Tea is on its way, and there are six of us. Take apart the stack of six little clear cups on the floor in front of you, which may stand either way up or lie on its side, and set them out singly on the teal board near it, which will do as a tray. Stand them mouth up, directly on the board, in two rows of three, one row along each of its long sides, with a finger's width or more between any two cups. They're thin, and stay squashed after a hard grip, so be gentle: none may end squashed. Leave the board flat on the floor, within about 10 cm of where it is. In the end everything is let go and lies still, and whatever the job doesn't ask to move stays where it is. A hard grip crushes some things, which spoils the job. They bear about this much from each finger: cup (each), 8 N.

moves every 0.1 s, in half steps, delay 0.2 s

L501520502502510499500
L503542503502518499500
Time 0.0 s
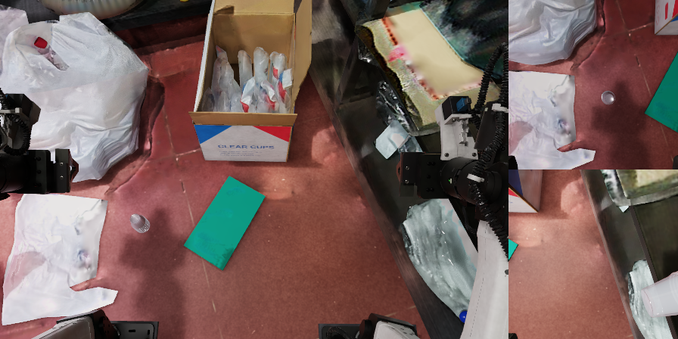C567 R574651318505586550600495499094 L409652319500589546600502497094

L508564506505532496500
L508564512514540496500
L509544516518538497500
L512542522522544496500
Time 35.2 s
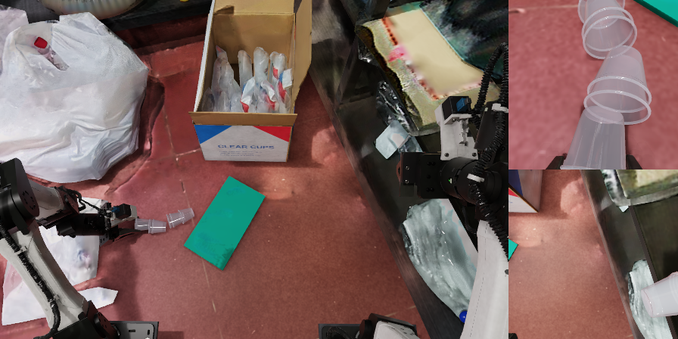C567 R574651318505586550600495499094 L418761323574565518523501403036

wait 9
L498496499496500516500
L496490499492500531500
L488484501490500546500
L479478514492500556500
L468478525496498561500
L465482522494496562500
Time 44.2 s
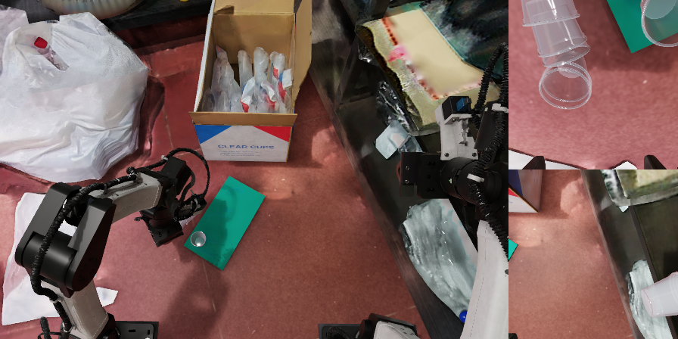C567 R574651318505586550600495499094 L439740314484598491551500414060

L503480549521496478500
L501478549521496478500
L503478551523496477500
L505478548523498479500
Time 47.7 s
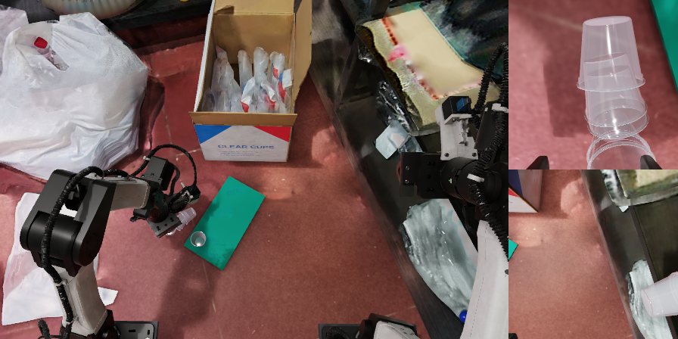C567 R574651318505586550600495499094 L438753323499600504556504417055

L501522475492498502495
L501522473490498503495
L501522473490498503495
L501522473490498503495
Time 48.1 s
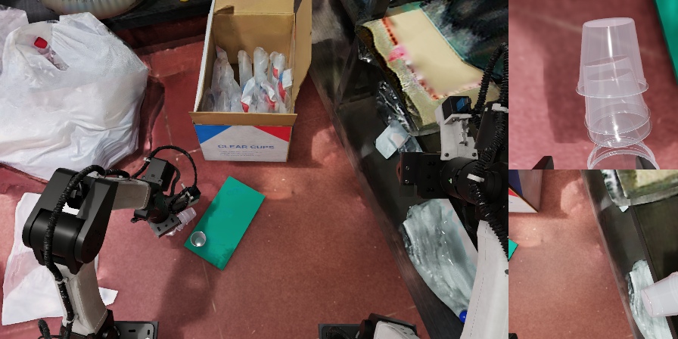C567 R574651318505586550600495499094 L438754324500600504556504417048

L499518475492498502495
L500510484494498502495
L500504494498498501495
L499500498500500500495
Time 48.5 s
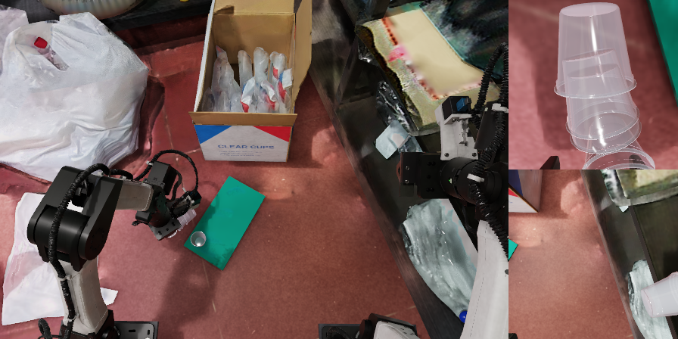C567 R574651318505586550600495499094 L438756320499600500556501417040

L500500500500500500495
hold
hold
hold
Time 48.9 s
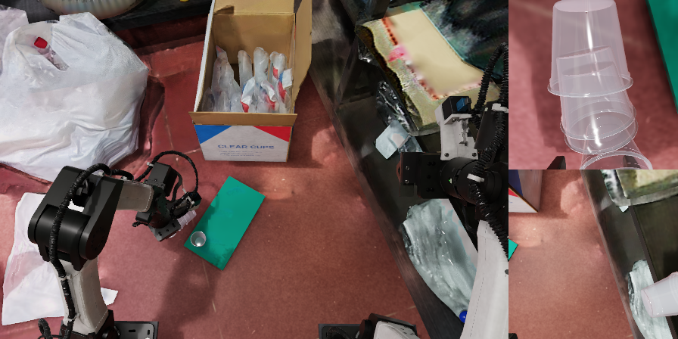C567 R574651318505586550600495499094 L438757320498600500557501418034

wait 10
L500492500
L501484502
L501472502
L501460502
L501450504
L502444506
L502454506
L502466506
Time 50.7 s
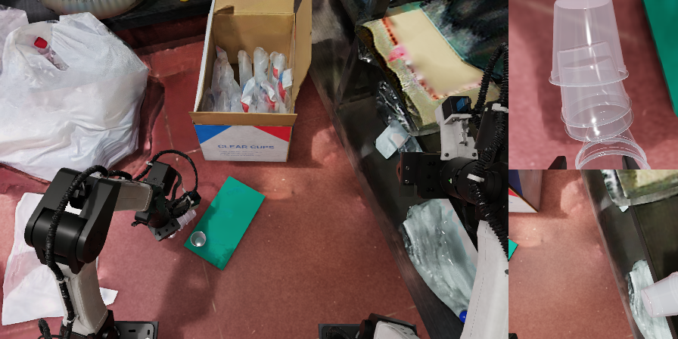C567 R574651318505586550600495499094 L438754320498600500557501418034

L502472506
L503474510
L503474512
L503474512
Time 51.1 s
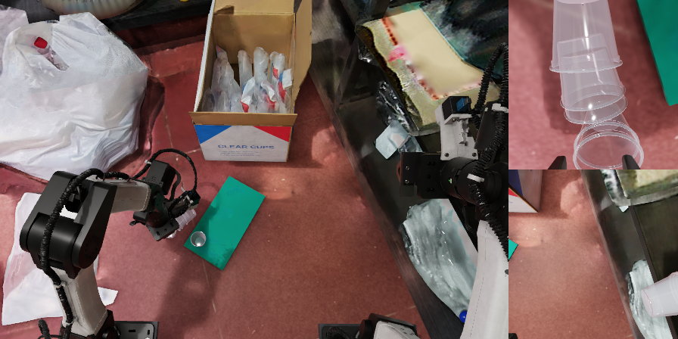C567 R574651318505586550600495499094 L438752319498600499557500418034

L503478512
L502486508
L501494502
hold
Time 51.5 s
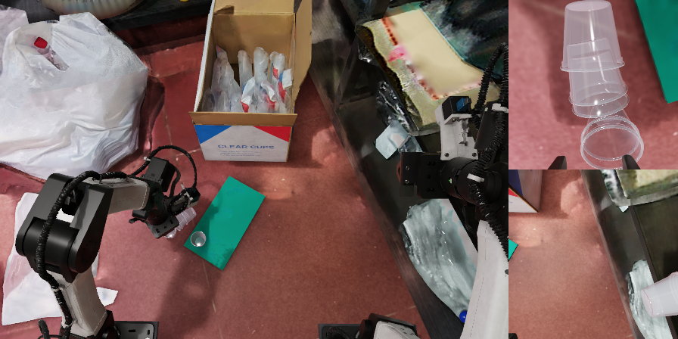C567 R574651318505586550600495499094 L439750320499600501557501418034

hold
hold
hold
hold
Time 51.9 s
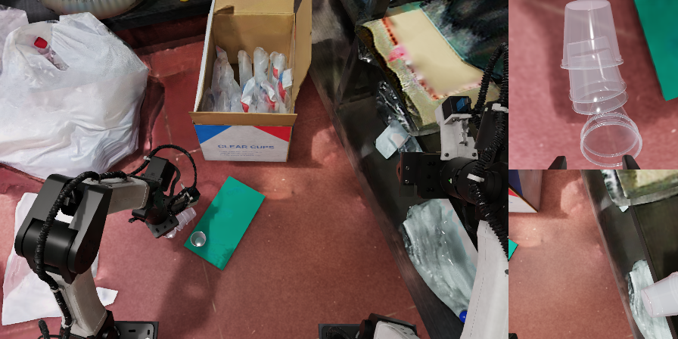C567 R574651318505586550600495499094 L439749320498600500557501418034

L504500491502494501526
L507500481502486501526
L507510479501488502514
L499522480501490502500
L494534485499492502500
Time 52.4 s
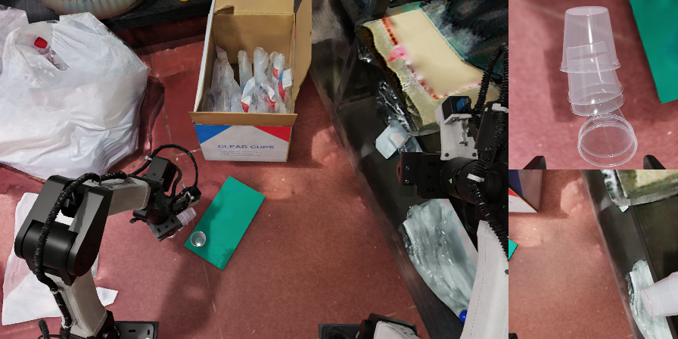C567 R574651318505586550600495499094 L440748319499600501559501419059

L493538489
L494542491
L492546488
L492544488
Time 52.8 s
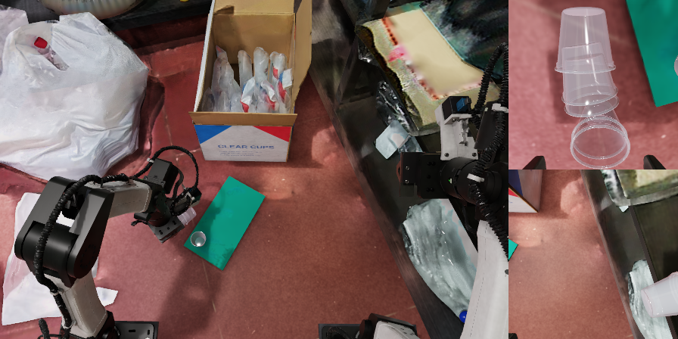C567 R574651318505586550600495499094 L440749319499600501561502421059

L492542488499498502494
L492544486499498502494
L491542484
L491538482
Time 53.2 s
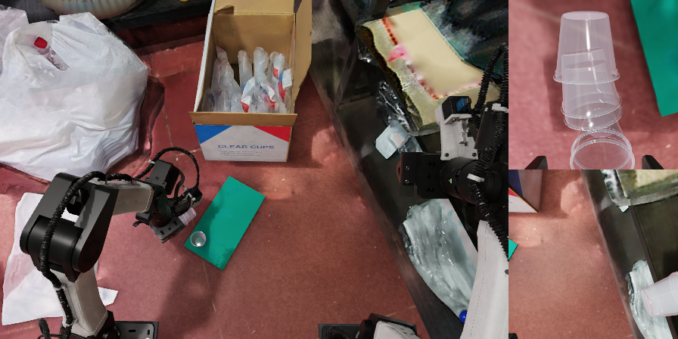C567 R574651318505586550600495499094 L441752320499600502561502421056

L491532484
L491528484
L491528484
L491524484
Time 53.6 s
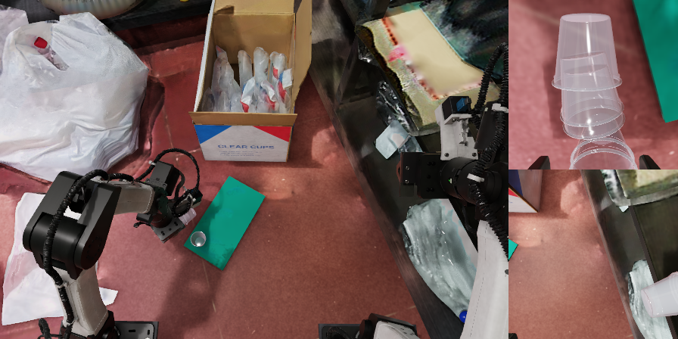C567 R574651318505586550600495499094 L441754320499600502561502421054

L494514491
L496504501
L499500502
hold
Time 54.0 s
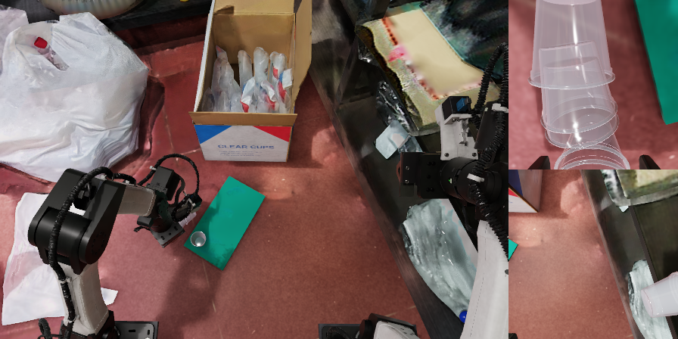C567 R574651318505586550600495499094 L440756317498600500562501421054

hold
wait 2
L499500498498502501495
L499500498498502501495
L499500498498502501495
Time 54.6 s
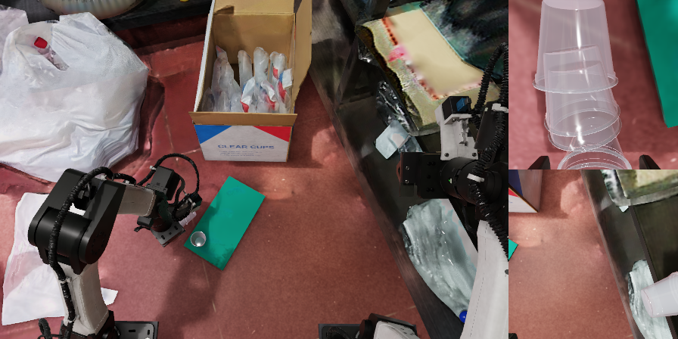C567 R574651318505586550600495499094 L440756318499600501562502421052

L499500498498502501495
L499500498498500501495
L499500498498500501495
L499500498498500501495
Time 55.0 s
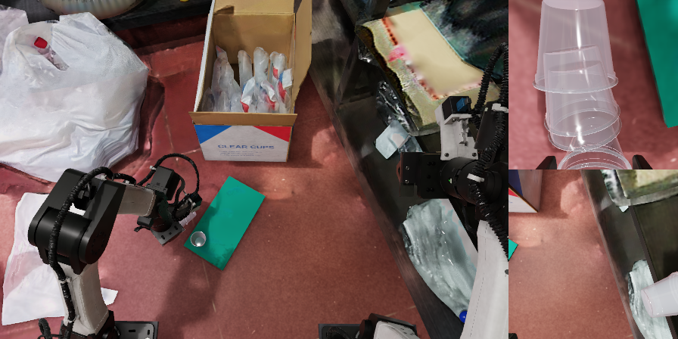C567 R574651318505586550600495499094 L440757318499600501562502421044

L499500498500500500495
L500500500500500500495
L500500500500500500495
hold
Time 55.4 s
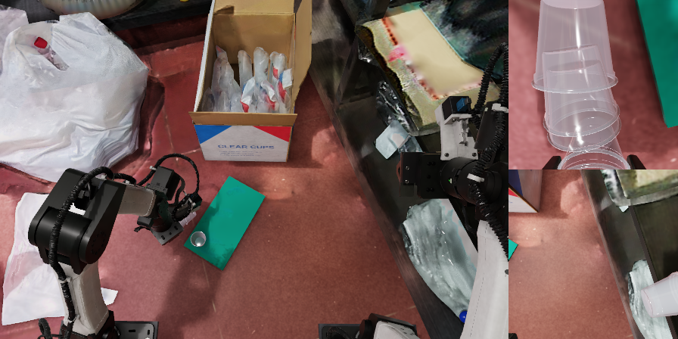C567 R574651318505586550600495499094 L440757318498600501562501421038

L500500500
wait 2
L500500500
L499498498
L500498500
hold
L499500498
L500500500
L500482500500510500500
L500464500500520500500
L500438500500534500500
L501412504502544499500
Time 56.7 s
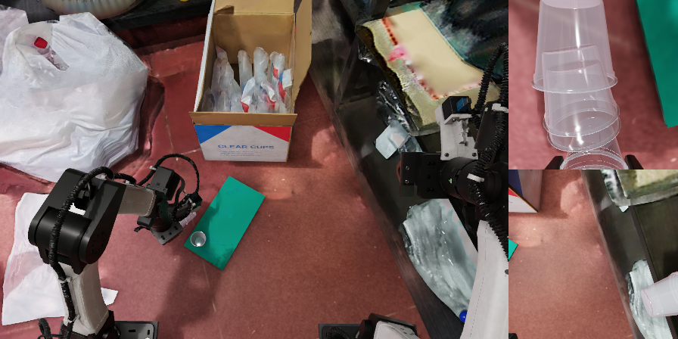C567 R574651318505586550600495499094 L440756317498600499560501420037

L514402515503550497500
L526406518502554499500
L550432524502556499500
L565456524500556500500
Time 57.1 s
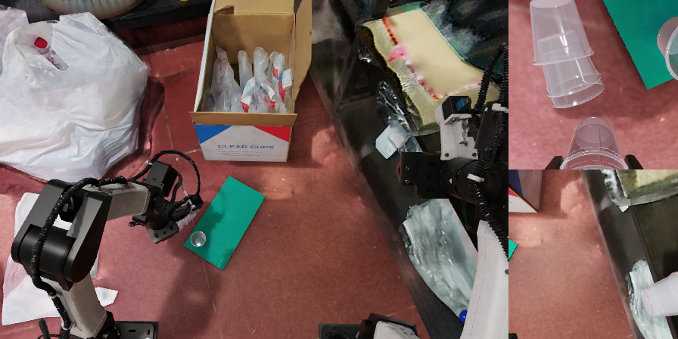C567 R574651318505586550600495499094 L441745318498600501543501410037

L573472526500554500500
L574484530498552501500
L573496526496552501500
L573500524496552501500
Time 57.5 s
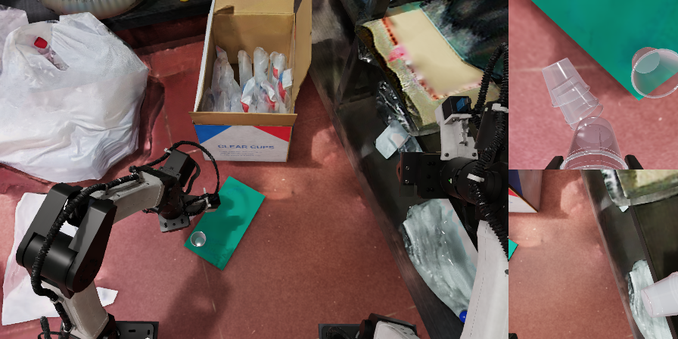C567 R574651318505586550600495499094 L453740323499600503517503401037

L568512523496552501500
L562522522498550501500
L541522514498538501500
L523528508498534501500
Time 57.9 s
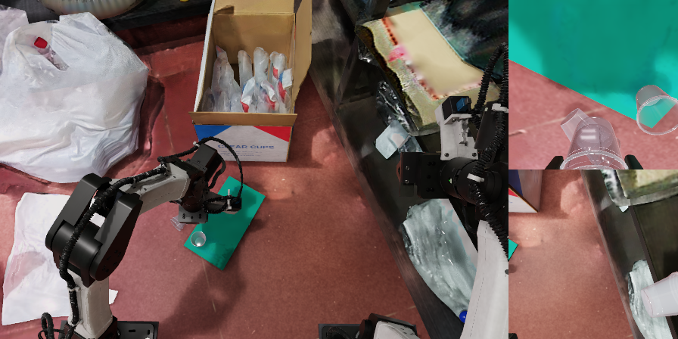C567 R574651318505586550600495499094 L464742327499600502492502400037

L515528510499530498500
L514532515501530498500
L517530518505526496500
L521518523509520494500
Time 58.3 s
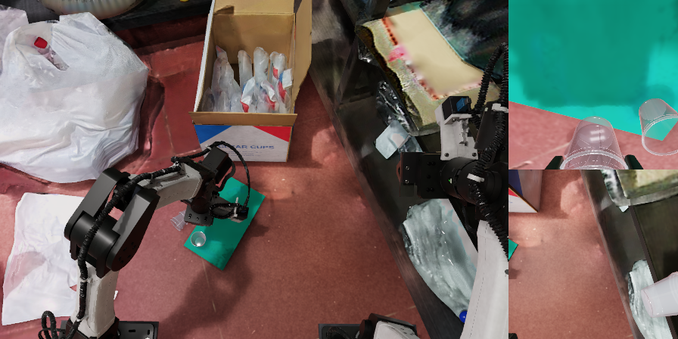C567 R574651318505586550600495499094 L465748326497600497478497403037

L521514525509518494500
L519514524509516494500
L516518521507516494500
L516518521507516494500
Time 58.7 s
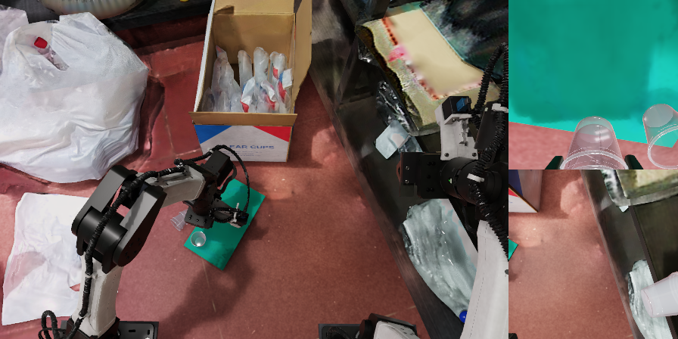C567 R574651318505586550600495499094 L466751326497600498470497405037

L516518521507516494500
L515516519507514494500
L513510519507512494500
L513506519507508494500
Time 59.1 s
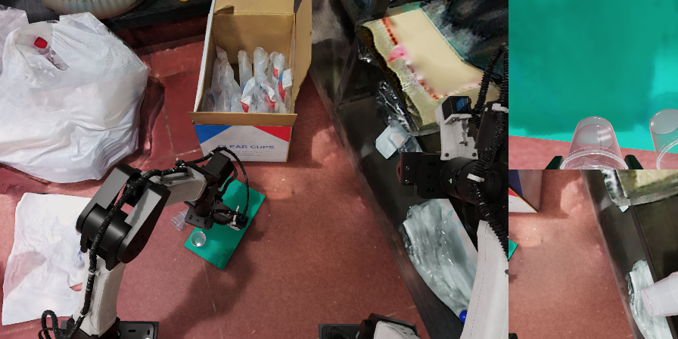C567 R574651318505586550600495499094 L466753326497600498465497406037

L513504517507506494500
L512504515505504496500
L512504513505504496500
L510504514505504496500
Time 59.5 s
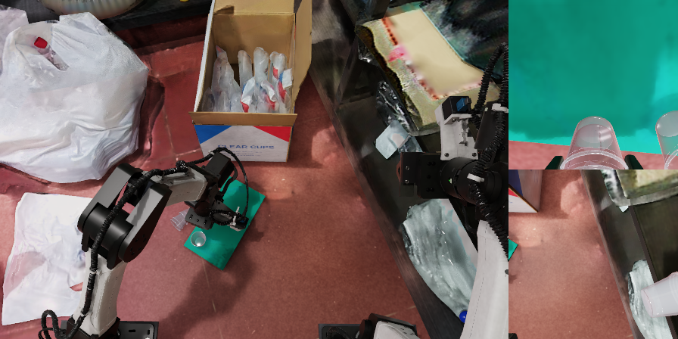C567 R574651318505586550600495499094 L466754327498600499463498407037

L510502514505504496500
L509500510
L506498509
L505498505
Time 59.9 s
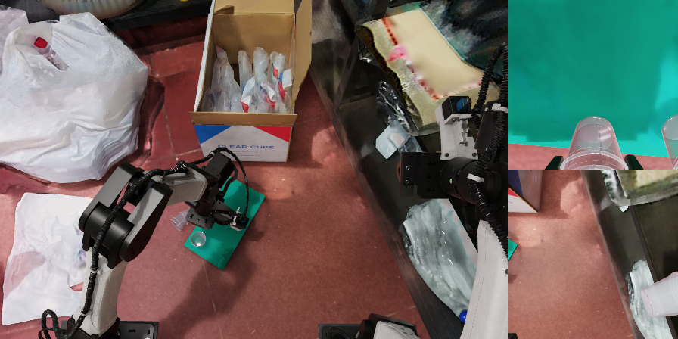C567 R574651318505586550600495499094 L467754328499600500462500408037

L503498503
hold
hold
hold
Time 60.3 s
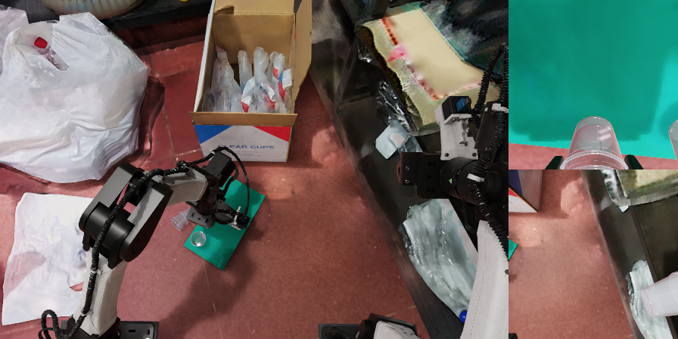C567 R574651318505586550600495499094 L468754329499600501461501408037

L500500500500498500513
L500500500500498500513
L500500500500500500508
hold
hold
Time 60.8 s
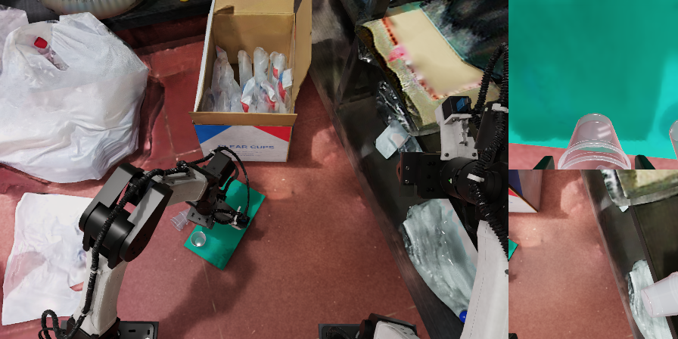C567 R574651318505586550600495499094 L468754329499600501461501408049

hold
L502490499
L501480498
L501480498
L499482498
L499482498
L499482498
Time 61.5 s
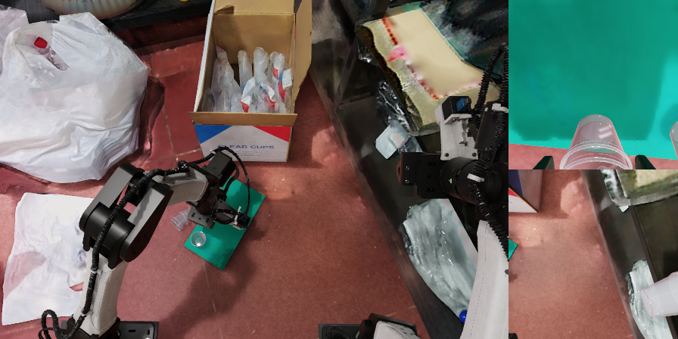C567 R574651318505586550600495499094 L468754329499600501461501408049

L497482497
L497484497
L496484495
L499484496
L499484498
L500488500
L500496500
hold
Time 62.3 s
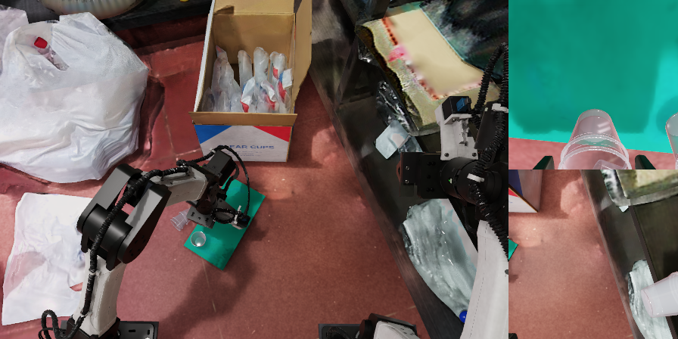C567 R574651318505586550600495499094 L468752329499600501461501408049

hold
hold
L499504498
L499504498
L499504498
L499504498
L499504498
L499504498
L499504498
L499504498
L499504498
L499504498
L500504500
L499504498
L498504501
L498504501
L500504500
L498504501
L499504498
L500504500
hold
L500504500
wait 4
L498504499
hold
hold
L498502499498498501495
L497502497498498501495
